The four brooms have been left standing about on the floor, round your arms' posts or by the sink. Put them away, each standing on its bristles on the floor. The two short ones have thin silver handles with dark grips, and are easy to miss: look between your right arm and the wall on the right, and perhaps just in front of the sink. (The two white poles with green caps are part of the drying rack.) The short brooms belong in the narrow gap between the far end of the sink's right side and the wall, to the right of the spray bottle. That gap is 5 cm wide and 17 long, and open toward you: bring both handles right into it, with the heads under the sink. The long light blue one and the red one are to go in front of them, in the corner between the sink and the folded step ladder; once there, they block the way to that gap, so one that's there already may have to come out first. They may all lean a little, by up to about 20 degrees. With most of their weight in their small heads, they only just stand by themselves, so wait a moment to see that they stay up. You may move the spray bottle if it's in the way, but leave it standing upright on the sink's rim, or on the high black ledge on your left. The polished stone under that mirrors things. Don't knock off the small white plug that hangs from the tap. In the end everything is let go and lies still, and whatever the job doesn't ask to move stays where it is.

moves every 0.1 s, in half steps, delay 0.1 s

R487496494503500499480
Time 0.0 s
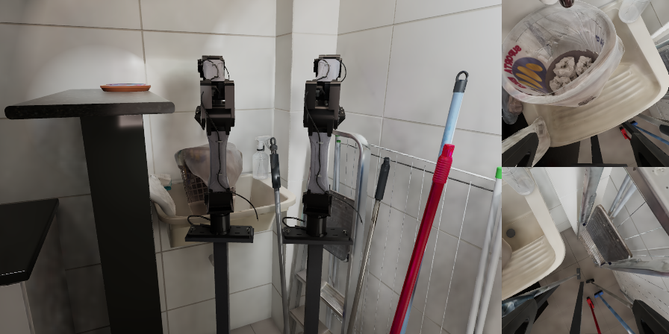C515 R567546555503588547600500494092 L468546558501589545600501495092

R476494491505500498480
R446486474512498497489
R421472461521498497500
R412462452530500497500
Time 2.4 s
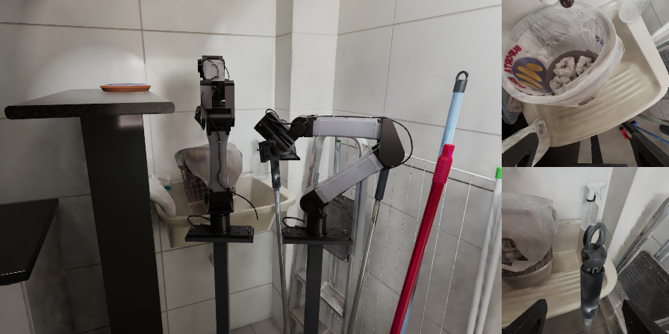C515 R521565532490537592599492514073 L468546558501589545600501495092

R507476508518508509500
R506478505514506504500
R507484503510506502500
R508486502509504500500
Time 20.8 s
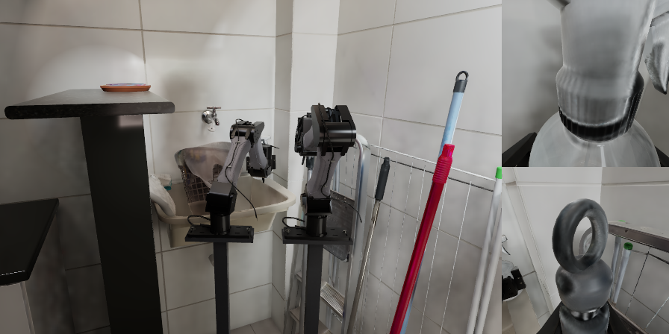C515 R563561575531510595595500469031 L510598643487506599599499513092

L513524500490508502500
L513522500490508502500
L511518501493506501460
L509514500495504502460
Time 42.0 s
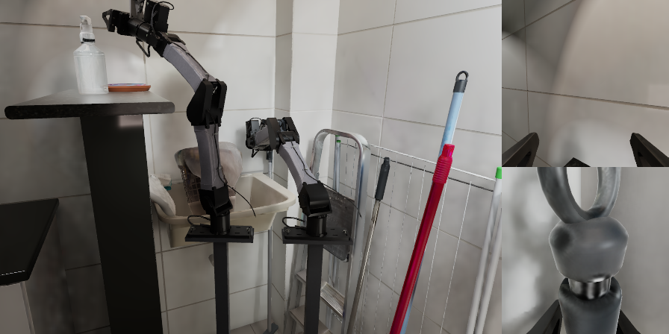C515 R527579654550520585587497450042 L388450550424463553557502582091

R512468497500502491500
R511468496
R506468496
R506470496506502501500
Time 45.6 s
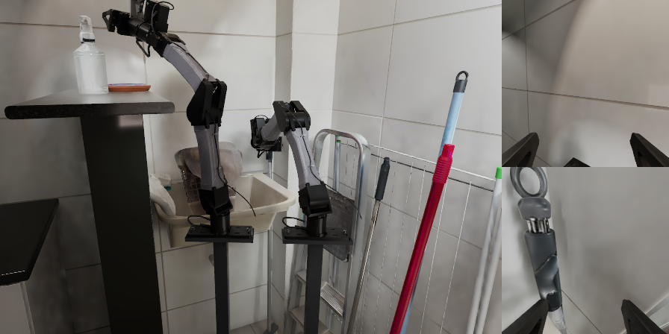C515 R532575630546524585589491454071 L388450550424463553557501582091

R589478372496534509500
R595490370492536507500
R599496370491536505500
R606500369489536504500
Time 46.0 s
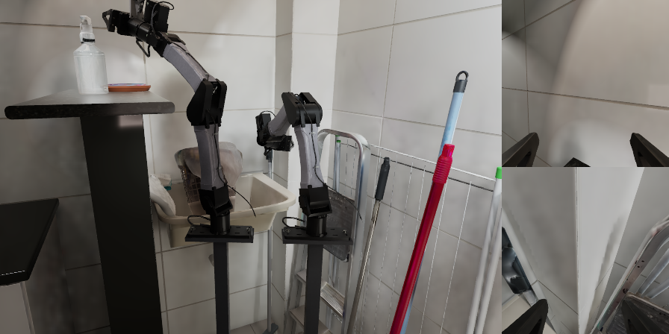C515 R542572610556527578582496443071 L388450550424463553557501582091

R608502365490538502500
R606502364490536502500
R603506363490536502500
R601510362488536501500
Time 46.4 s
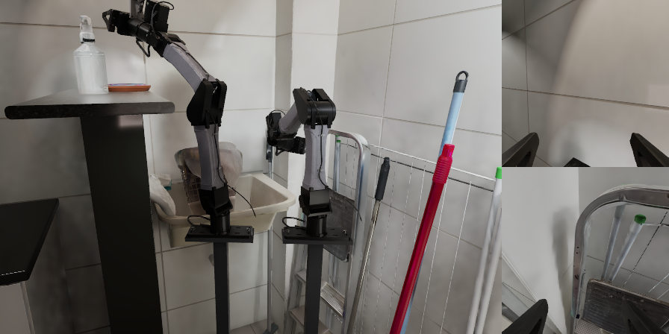C515 R558571591567531568572498430071 L388450550424463553557501582091

R598512358487536500500
R596514358487536500500
R594514354485536499500
R593516351485536499500
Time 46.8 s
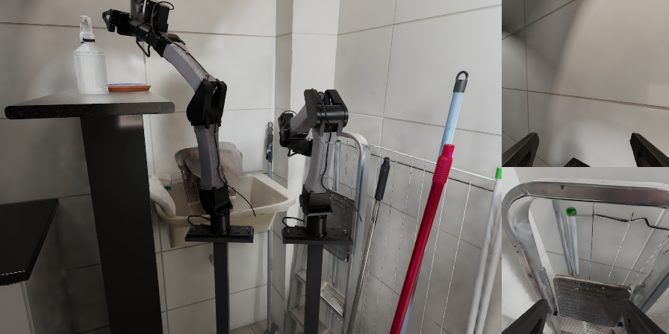C515 R572571571576534556559500419071 L388450550424463553557501582091

R589518350483538499500
R586520346481538498500
R582520346480538500500
R578522344480538500500
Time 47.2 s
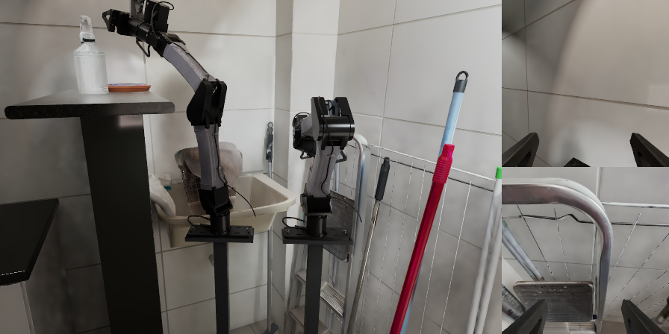C515 R586572549584537540543501410071 L388450550424463553557501582091

R573522351479538501500
R565526358476538504500
R545528395475526506500
R529528430474514508500
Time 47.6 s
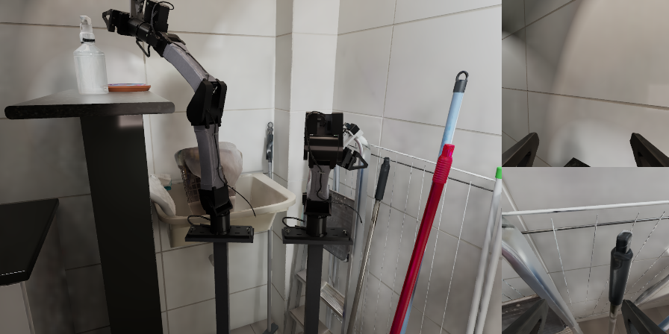C515 R599572527591537518519501402071 L388450550424463553557501582091

R510526465477502507500
R500522480480498506500
R496518489482494505500
R496516489483496503500
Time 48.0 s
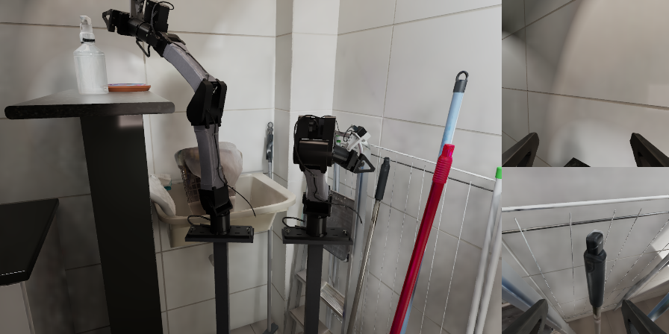C515 R602574522591539512514498401071 L388450550424463553557501582091

R496514489483496503500
R497512488485498504500
R496510489488498503500
R497508492490498502500
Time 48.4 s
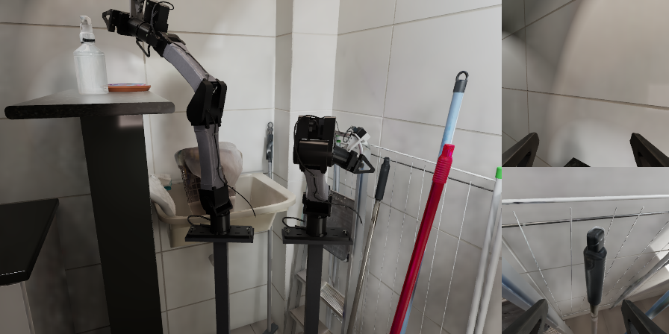C515 R602575521591540512515494401071 L388450550424463553557501582091

R500504496
hold
hold
hold
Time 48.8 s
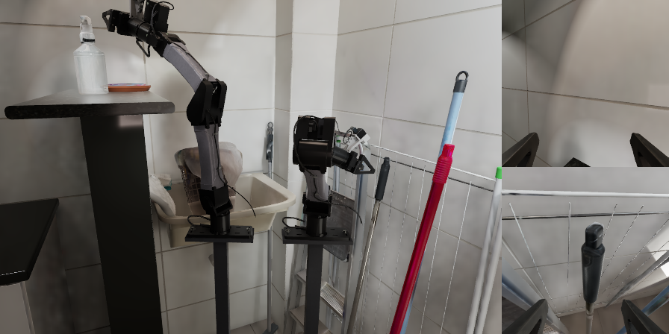C515 R602576520590541511516491402071 L388450550424463553557501582091

hold
R504500500
R509502500
R521506501
R534508507
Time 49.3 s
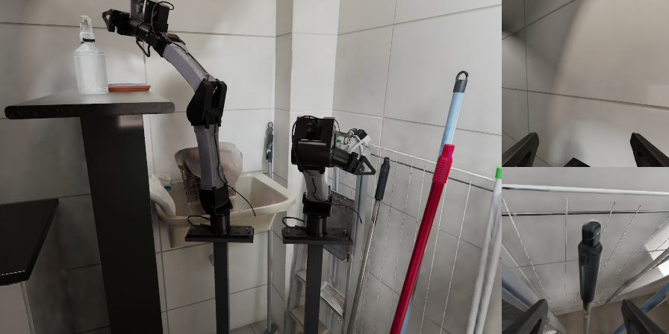C515 R602577519590542509516489402071 L388450550424463553557501582091

R549508512508500497500
R559506521509498495500
R562504527510494494500
R562504532510492494500
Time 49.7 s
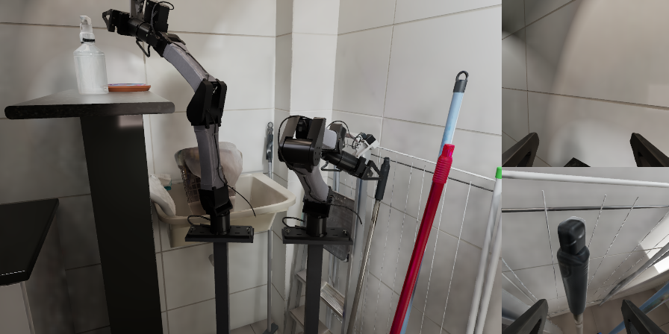C515 R609581516590544504511487401071 L388450550424463553557501582091

R553498532512490493500
R546490533513490491500
R534482531514490489500
R524480529513492491500
